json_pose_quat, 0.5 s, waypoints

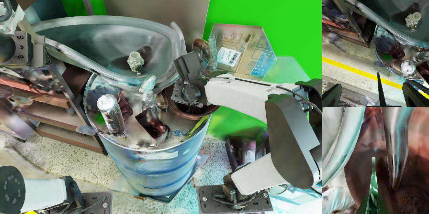R 333 -117 129, 54 7 -84, -23 -95 -22, 13. L 278 280 372, 50 1 -86, 0 -100 -1, 92. Camera -99 -15 715, 55 -3 -83, -6 -100 -1
{"right": {"position": [0.333, -0.117, 0.129], "rotation": [0.076, -0.948, 0.143, -0.274], "gripper": 0.013}, "left": {"position": [0.278, 0.280, 0.372], "rotation": [0.007, -0.965, 0.000, -0.261], "gripper": 0.092}}

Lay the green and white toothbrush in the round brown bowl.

{"right": {"position": [0.331, -0.118, 0.088], "rotation": [0.080, -0.957, 0.144, -0.240], "gripper": 0.000}, "left": {"position": [0.278, 0.279, 0.372], "rotation": [0.006, -0.965, 0.001, -0.261]}}
